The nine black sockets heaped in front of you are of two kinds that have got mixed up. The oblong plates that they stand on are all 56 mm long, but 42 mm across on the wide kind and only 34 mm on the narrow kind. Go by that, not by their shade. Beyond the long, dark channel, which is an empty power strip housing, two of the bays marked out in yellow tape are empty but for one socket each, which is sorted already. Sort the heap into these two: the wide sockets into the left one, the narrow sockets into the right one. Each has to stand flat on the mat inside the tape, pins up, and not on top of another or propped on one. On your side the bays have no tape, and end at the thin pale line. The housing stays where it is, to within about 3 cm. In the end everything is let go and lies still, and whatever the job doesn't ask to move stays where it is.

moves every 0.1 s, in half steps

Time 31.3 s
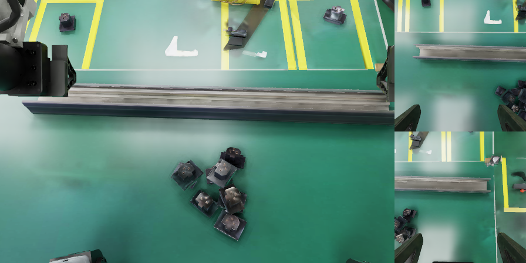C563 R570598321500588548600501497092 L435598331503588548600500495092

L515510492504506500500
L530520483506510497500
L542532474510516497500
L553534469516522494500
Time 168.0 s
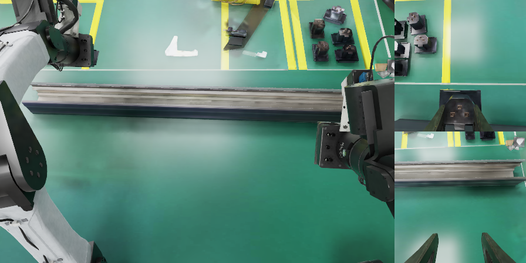C563 R553632316506581558600499491055 L423647385499581559600505495031

L449510553502504498490
L449512553502504498490
L449514555502504498490
L453518553502504498490
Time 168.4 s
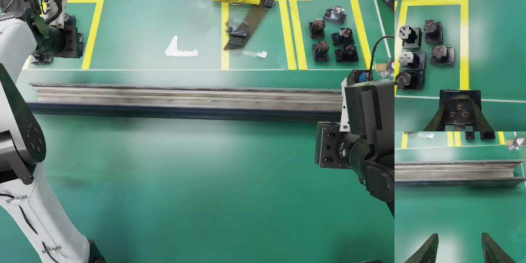C563 R553632316506581558600499491055 L412649394497581559600506497031

L472512537
L477514530502504498490
L479512530504506498490
L477512532504504498490
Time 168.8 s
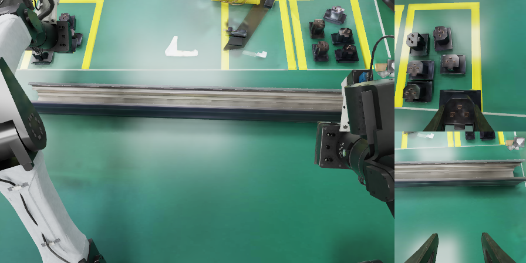C563 R553632316506581558600499491055 L406652399496580559600507497031

L482514522
L488516519500504496490
L494514519502506496490
L494512519502506496490
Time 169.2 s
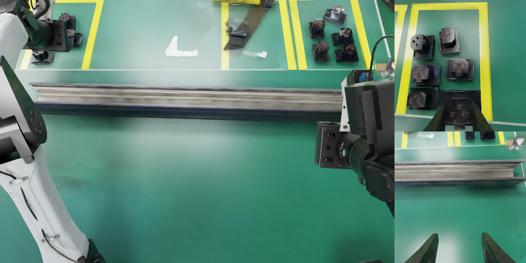C563 R553632316506581558600499491055 L403654402496580559600507498031

L493514515502506496490
L493512515502506496490
L497510510502506496490
L507504507502506496490
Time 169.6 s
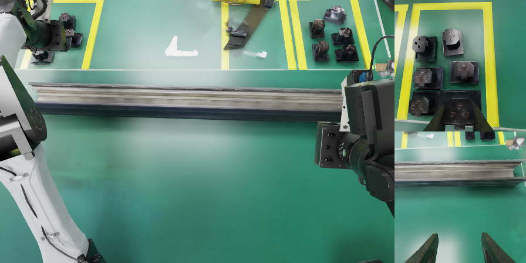C563 R553632316506581558600499491055 L400655404496580559600506498031

L514498503502504496490
L514496503502504496490
L514496503502504498490
L514498503502504496490
L514498503502504496490
L514498503502504496490
L514498503502504496490
L514496503502504496490
L514496503
L510498501
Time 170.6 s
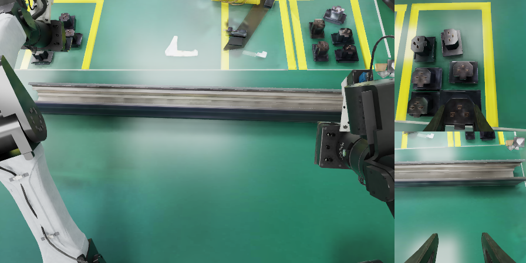C563 R553632316506581558600499491055 L401655404497580560600506497031

L508498501
L508498501
L508498501
L508498501
L508498501
L506498501
L504498500
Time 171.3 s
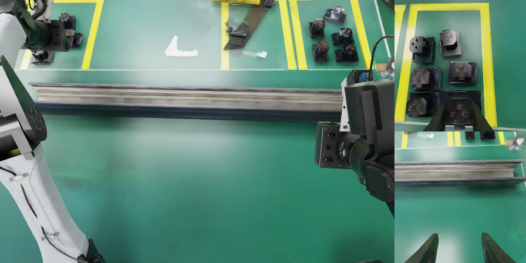C563 R553632316506581558600499491055 L401655404498580560600505497031

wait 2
L502522498496500498490
L504548496492500497490
L503566494488500497490
L503582492485500495490
L503580490485500495490
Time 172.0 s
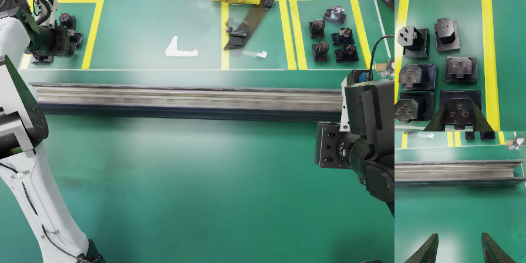C563 R553632316506581558600499491055 L402661403500583556600503496031

L503566490488500497490
L503550492492500497490
L501542492492500499490
L502522496496500498515
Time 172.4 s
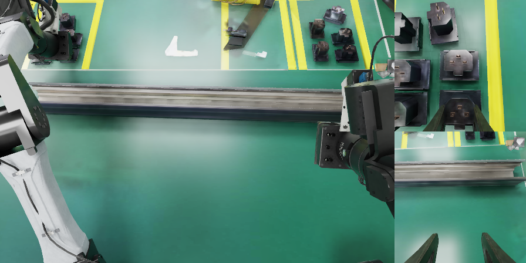C563 R553632316506581558600499491055 L402665403500584554600502496032

L500502498500500500515
L500502498500500500513
hold
L502504498
L502504498
L500464502506500503500
L499426506515500505500
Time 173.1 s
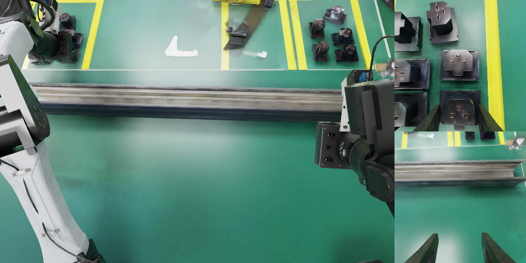C563 R553632316506581558600499491055 L402665403500584555600502496045

L497398506517500506500
L499374506521500508500
L514394482513500505500
L530422459502498504500
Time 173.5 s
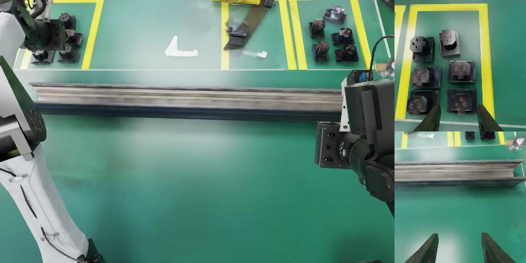C563 R553632316506581558600499491055 L402652402499580560600504496045

L542444441498498502500
L548458439
L546464439
L537464446
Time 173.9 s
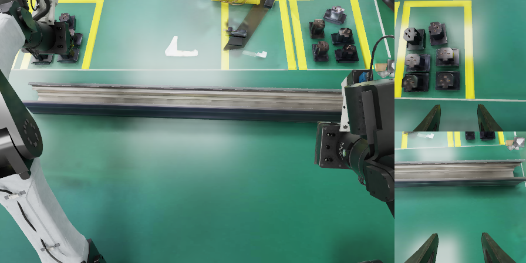C563 R553632316506581558600499491055 L410647393501581558600503495045

L526466457505496506500
L520472462502496504500
L517478464
L515482468
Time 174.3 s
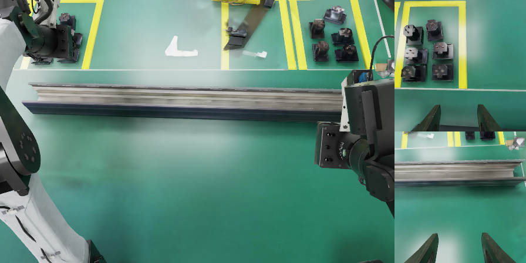C563 R553632316506581558600499491055 L413644388501581559600503495045

L513484471
L510486479
L503494488498498504500
L497500494
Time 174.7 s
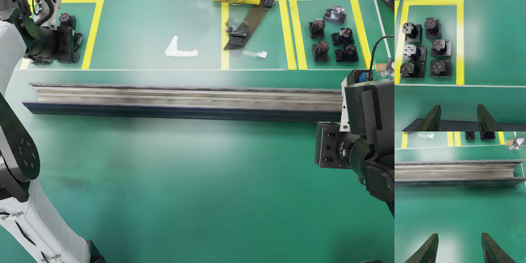C563 R553632316506581558600499491055 L415643386501581559600502495045

L496506498
L494510501496498502500
L492512501
L492510501
L492510501
L492510501
L494510501
L492510501
L492508503
L494506503
L494506503
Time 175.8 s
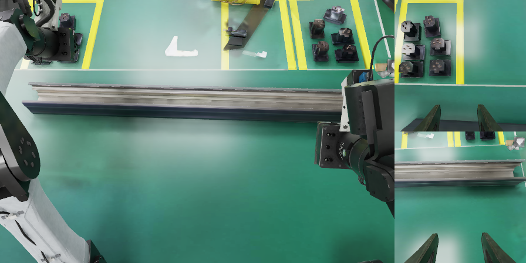C563 R553632316506581558600499491055 L415644386501581558600502495045

L492504503
L492504503
L492504503
L494504503
L494504503
L494504503
L494502503
L494502503
L494502503
L494502503
L496500502
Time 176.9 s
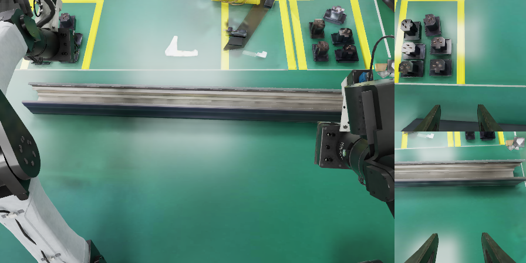C563 R553632316506581558600499491055 L414644386500582558600503496045

L496498502
hold
hold
hold
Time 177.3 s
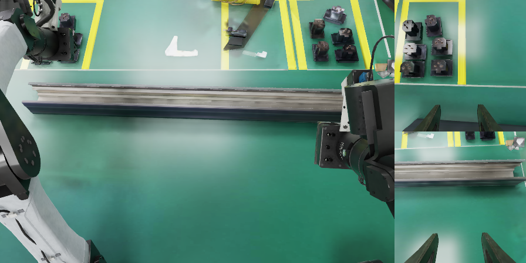C563 R553632316506581558600499491055 L414644386500582558600503496045

hold
hold
hold
hold
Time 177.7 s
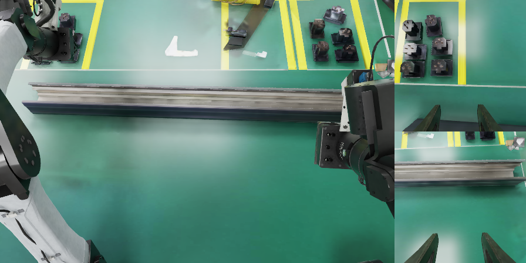C563 R553632316506581558600499491055 L414644386500582558600503496045

hold
hold
hold
hold
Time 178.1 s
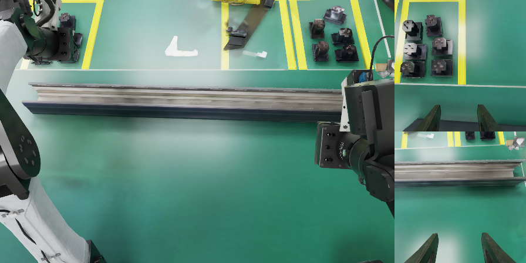C563 R553632316506581558600499491055 L414644386500582558600503496045

hold
hold
hold
hold
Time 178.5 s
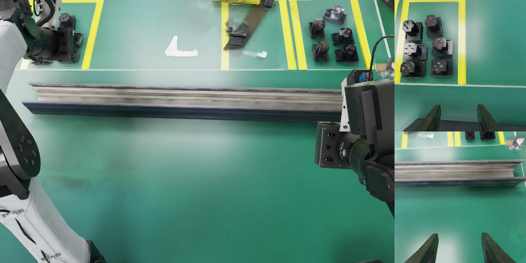C563 R553632316506581558600499491055 L414644386500582558600503496045

done
